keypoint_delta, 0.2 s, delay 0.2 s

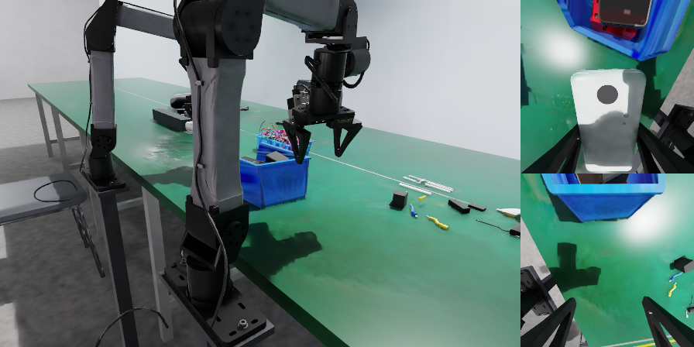R 116 203 664, -3 99 11, 90 -2 44, 91. L -151 224 1014, 6 99 -10, -64 -4 -77, 68. Camera 361, 0 35 94, 100 0 0

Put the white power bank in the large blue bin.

R500507501493497494499502502 L549483448518501531475498457
